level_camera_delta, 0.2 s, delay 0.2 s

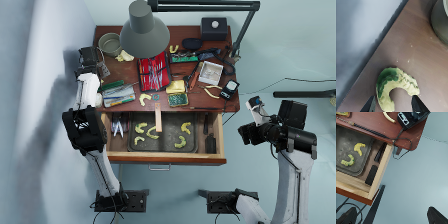R 292 725 193, -14 91 40, 94 0 33, 85. L -346 862 497, -27 83 48, 86 -2 52, 45. Camera 916, -1 94 33, 100 1 0

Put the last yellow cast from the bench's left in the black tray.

R500500500500500500501 L493538484489497497501
